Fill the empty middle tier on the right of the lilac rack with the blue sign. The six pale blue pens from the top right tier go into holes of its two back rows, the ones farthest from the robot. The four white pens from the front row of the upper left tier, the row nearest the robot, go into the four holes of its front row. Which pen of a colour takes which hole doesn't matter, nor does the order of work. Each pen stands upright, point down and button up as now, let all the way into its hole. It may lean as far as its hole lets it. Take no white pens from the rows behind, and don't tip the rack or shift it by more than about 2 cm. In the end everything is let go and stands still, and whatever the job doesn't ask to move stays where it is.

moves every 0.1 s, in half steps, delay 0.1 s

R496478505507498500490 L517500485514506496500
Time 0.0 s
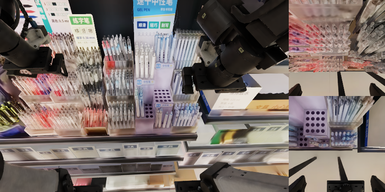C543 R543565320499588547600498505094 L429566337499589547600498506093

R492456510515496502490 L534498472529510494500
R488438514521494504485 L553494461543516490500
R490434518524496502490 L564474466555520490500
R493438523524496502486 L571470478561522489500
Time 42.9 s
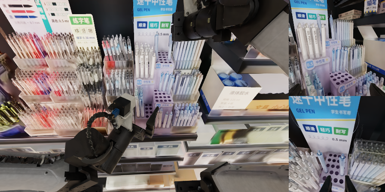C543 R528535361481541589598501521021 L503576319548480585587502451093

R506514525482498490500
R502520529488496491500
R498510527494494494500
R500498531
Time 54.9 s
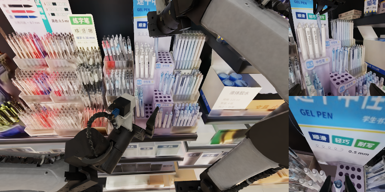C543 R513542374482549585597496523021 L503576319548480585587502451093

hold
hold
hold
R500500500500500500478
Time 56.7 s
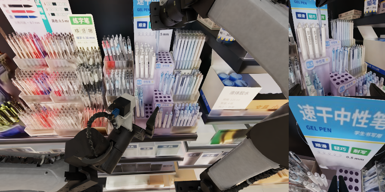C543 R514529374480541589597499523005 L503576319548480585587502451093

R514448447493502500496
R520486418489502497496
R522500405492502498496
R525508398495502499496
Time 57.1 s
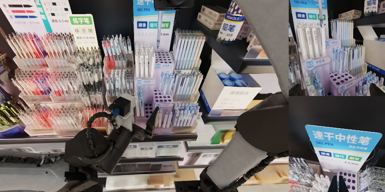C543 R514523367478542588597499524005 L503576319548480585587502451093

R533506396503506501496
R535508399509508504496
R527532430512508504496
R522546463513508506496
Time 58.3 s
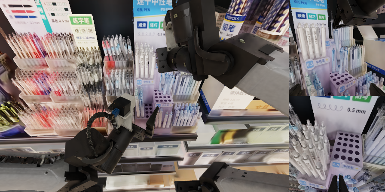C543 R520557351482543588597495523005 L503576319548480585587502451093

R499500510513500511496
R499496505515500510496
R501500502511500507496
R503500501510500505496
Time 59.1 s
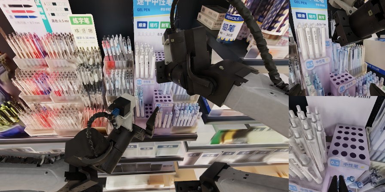C543 R520566354481540590598497522005 L503576319548480585587502451093

R502494496508498505496
R501496497508500505496
R501490497507500503496
R502486496505500504496
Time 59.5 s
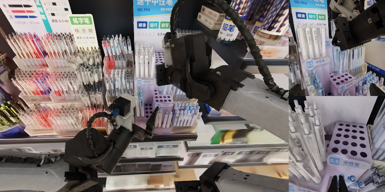C543 R520569354480539590597498522005 L503576319548480585587502451093

R501482495505500504496
R501482495505500504496
R501482495505500504496
R501482495505500504496
R502484496505500504496
R502486496
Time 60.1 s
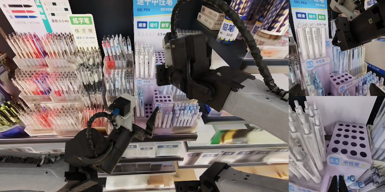C543 R520568354480538590597498522005 L503576319548480585587502451093

R500492500
R498496501
hold
hold
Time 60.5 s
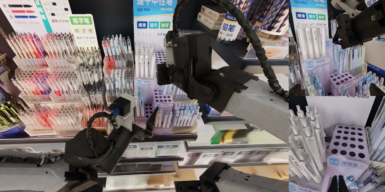C543 R520567354480537591597499522005 L503576319548480585587502451093

hold
R501508502
R503518501501500502496
R502528503
R505536504497500502496
R503526505
R502516503
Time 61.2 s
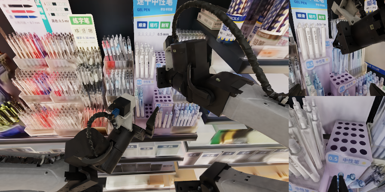C543 R520570354480537591598499522005 L503576319548480585587502451093

R499512503498498504514
R501510502498500504510
R501508502497500502507
R500510500
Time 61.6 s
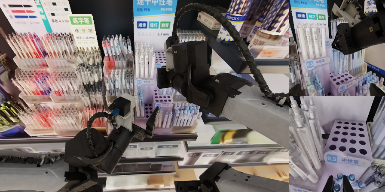C543 R521571354479537591597500522015 L503576319548480585587502451093

R500510500
R500510500
R500510500
R500492500497500499507
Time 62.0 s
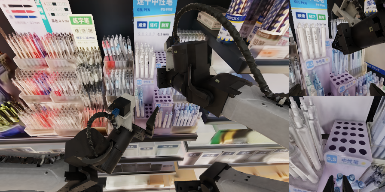C543 R521571355479537591598501522015 L503576319548480585587502451093

R502474499497500499507
R494444490497500499505
R487412482
R477404470496500500500
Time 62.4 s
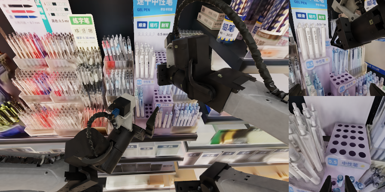C543 R519564354478536590597502523021 L503576319548480585587502451093

R472414458492502498500
R476440461489506493500
R485460467489508490500
R496484493491510489500
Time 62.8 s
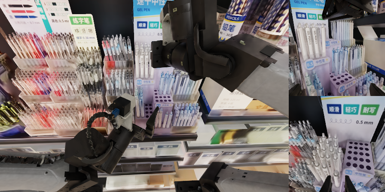C543 R513549349474535590596505526021 L503576319548480585587502451093

R502498515492510491500
R506504517495508491500
R505512516496506493500
R507512512500504496500
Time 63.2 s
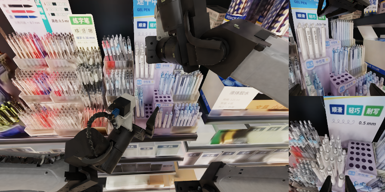C543 R510548351477539589597503524021 L503576319548480585587502451093

R507512515
R502516515
R497518514
R494516513
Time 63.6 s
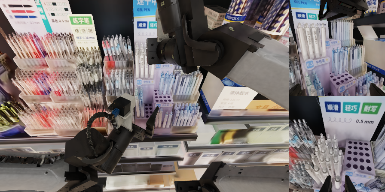C543 R512550352479540589598503522021 L503576319548480585587502451093

R493516516
R493516516
R496512512
R495506508
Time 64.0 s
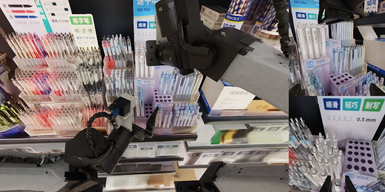C543 R511553354479540589598503521021 L503576319548480585587502451093

R496502505
R498502504
R498502504
R498504504
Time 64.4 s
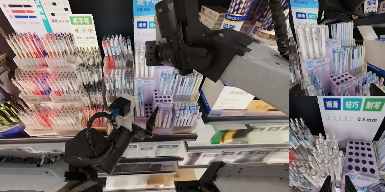C543 R511553354479539589598504522021 L503576319548480585587502451093

R498504501
hold
hold
hold
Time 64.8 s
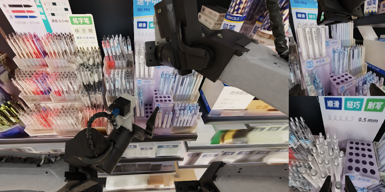C543 R511553355479540589597502522021 L503576319548480585587502451093

hold
R500500500500500500478
R500500500500500500478
R500500500500500500493
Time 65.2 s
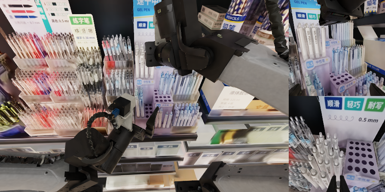C543 R511553355479540589597502523005 L503576319548480585587502451093

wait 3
R498496504497500499496
R494490506496500498496
R492480507495500496496
R495470503494500494496
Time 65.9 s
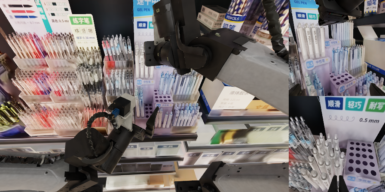C543 R510553356479541589597501523005 L503576319548480585587502451093

R498452501
R502438499
R505420497
R506410494
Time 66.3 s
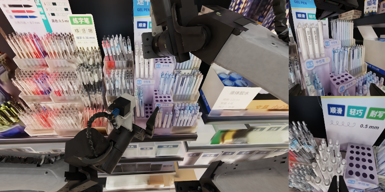C543 R509547357480543588597499523005 L503576319548480585587502451093

R522416482
R539436467495502496496
R560472449491502494496
R573494439491500494496
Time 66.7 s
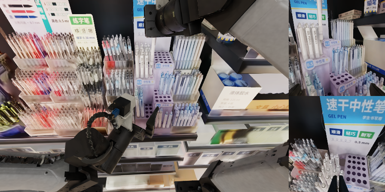C543 R511532355479540589598501522005 L503576319548480585587502451093

R575506435494500494496
R574518436
R564534444
R546564467
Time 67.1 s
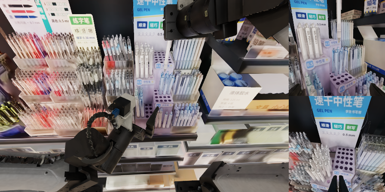C543 R524534346481541589598500521005 L503576319548480585587502451093

R524578485499496498496
R509572499
R501564506505496504496
R501548509510496508496
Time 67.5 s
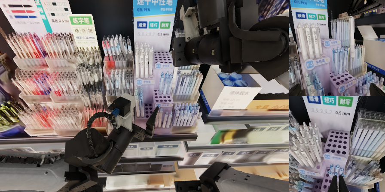C543 R528549344483546587598497521005 L503576319548480585587502451093

R501540506512496509496
R500518504511496507496
R498508504511496507496
R496504505511498507496
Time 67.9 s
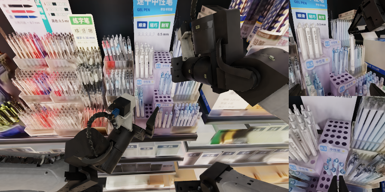C543 R529560345482545587598498522005 L503576319548480585587502451093

R499512503509498506496
R500510500506498506496
R500502500506498506496
R500496500506498506496
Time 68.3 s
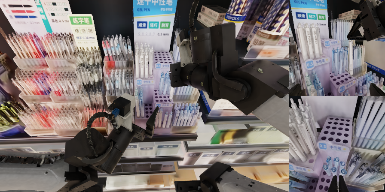C543 R529564345481544588598498522005 L503576319548480585587502451093

R500498500506500506496
R500500500505500504496
R501504497505500504496
R501502497505500504496
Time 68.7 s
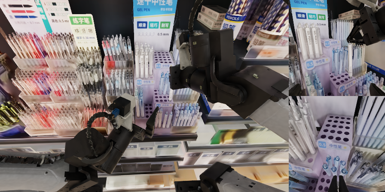C543 R529567346481544588598499522005 L503576319548480585587502451093

R501496497505500504496
R501492497
R501490497
R501490497
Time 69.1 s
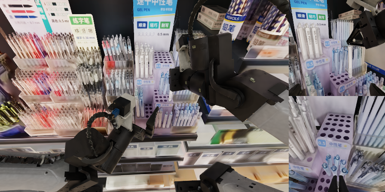C543 R529568346481543588598499522005 L503576319548480585587502451093

R501490497
R501490497
R501490497
R501494497
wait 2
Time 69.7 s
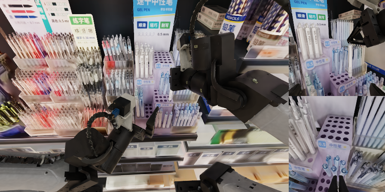C543 R529567345480542589598499522005 L503576319548480585587502451093

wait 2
R503510501501500502496
R507520500502500503496
R505528501
R502526503499500505496
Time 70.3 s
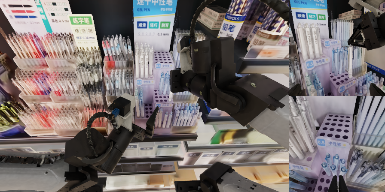C543 R529569345480541589598500522005 L503576319548480585587502451093

R498518504
R498514504
R498508504499498503514
R498504501498498501510
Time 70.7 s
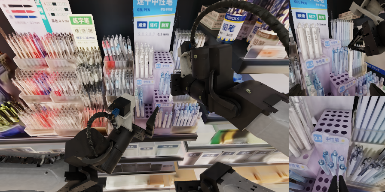C543 R530572346480541589598501521007 L503576319548480585587502451093

R498502501498498501507
hold
hold
hold
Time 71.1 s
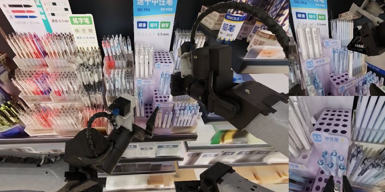C543 R530572346480541589598501521015 L503576319548480585587502451093

hold
R498478501
R498456501
R479432501497500499500
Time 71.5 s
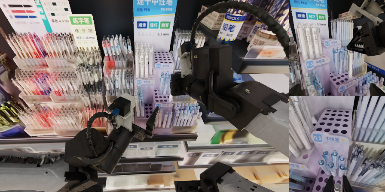C543 R530571346480542589598502522015 L503576319548480585587502451093

R462420500495500496500
R432424499490500492500
R418430500484504486500
R423442505486510485500
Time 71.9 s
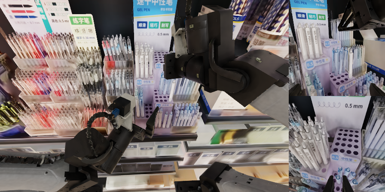C543 R520555347475540588596503526015 L503576319548480585587502451093

R434452507487514487500
R466478518491514489500
R489488528495514491500
R503504528495512491500
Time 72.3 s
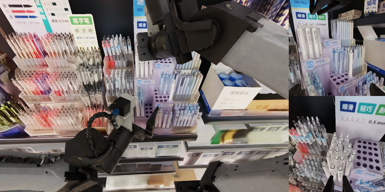C543 R505547350477546586596500526015 L503576319548480585587502451093

R507516526498510492500
R508520521499506494500
R508520516500506496500
R503522517
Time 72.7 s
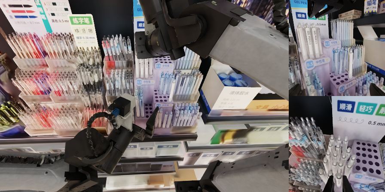C543 R505549354480547586597499523015 L503576319548480585587502451093

R499520514
R498520515
R496522516
R494524518
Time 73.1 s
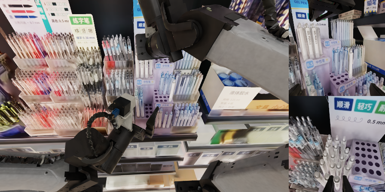C543 R505551355481547586598499522015 L503576319548480585587502451093

R495520515
R496516509
R497510507
R498510504
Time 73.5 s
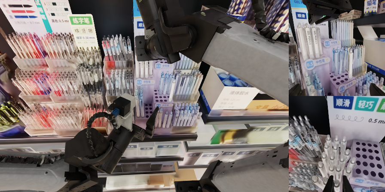C543 R505552357481547586598499521015 L503576319548480585587502451093

R498510504
R499512503
R499512503
R499510503
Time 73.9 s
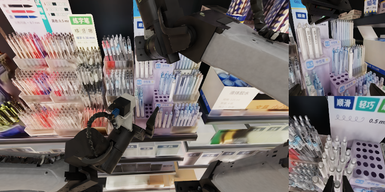C543 R505553357481547586598498522015 L503576319548480585587502451093

R501504502
hold
hold
hold
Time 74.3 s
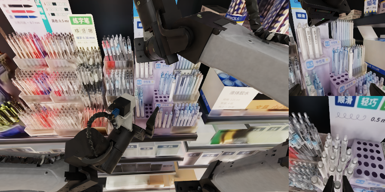C543 R505554357482548586597497522015 L503576319548480585587502451093

R502498499501500502485
R502498499501500502485
R502498499501500502495
R502498499500500500495
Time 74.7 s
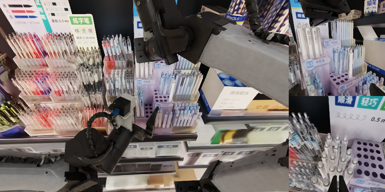C543 R505554357482548586597497522005 L503576319548480585587502451093

R502498499500500500495
R502494496504500502496
R502490492507500503496
R504480491508500505496
R504468491508500505496
R505452492507502503496
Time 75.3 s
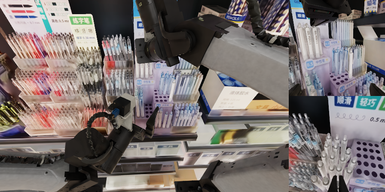C543 R505553357481547586597498522005 L503576319548480585587502451093

R505436492508502505496
R506410494507502503496
R504404495
R517420485
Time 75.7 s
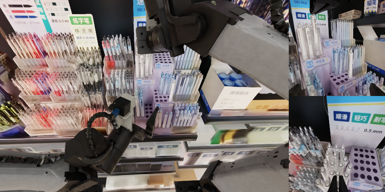C543 R505540357479541589598502522005 L503576319548480585587502451093

R535444469494500494496
R557480451492500491496
R568496438493500492496
R571500436497500495495
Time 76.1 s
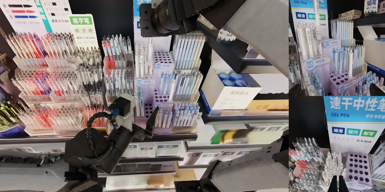C543 R510533353481542589598501521005 L503576319548480585587502451093

R568514438
R562532448
R541564471497496495495
R521578488
